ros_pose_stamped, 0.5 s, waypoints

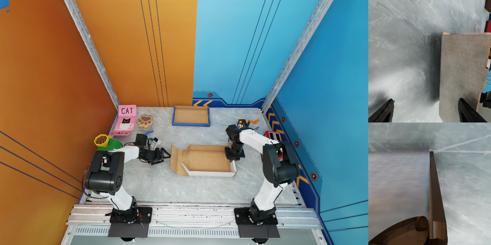R 282 -236 38, -12 0 -99, -2 -100 1, 8. L 290 159 48, 16 -76 -64, -2 -65 76, 76. Camera -123 40 882, 64 1 -77, 1 -100 0
right_pose: {position: {x: 0.2822, y: -0.2355, z: 0.0378}, orientation: {x: 0.998, y: -0.012, z: -0.059, w: 0.002}}
right_gripper: {position: 0.0082}
left_pose: {position: {x: 0.2898, y: 0.1594, z: 0.0485}, orientation: {x: 0.904, y: 0.026, z: 0.074, w: 0.420}}
left_gripper: {position: 0.0756}

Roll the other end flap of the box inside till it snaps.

right_gripper: {position: 0.0000}
left_pose: {position: {x: 0.2929, y: 0.0993, z: 0.0845}, orientation: {x: 0.902, y: 0.040, z: 0.083, w: 0.421}}
left_gripper: {position: 0.0757}
